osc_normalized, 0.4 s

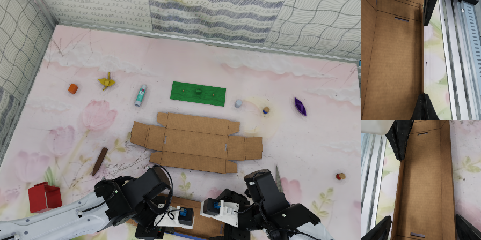R 152 -88 42, -17 65 -74, 97 -1 -24, 87. L 113 29 38, -31 -59 -75, -94 5 34, 2. Camera 150 12 767, 35 4 -94, 15 -99 1

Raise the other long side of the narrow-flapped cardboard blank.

[-0.002, 0.000, 0.000, 0.000, 0.000, 0.000, -1.00, -0.001, -0.003, -0.002, 0.004, -0.005, -0.003, 1.00]
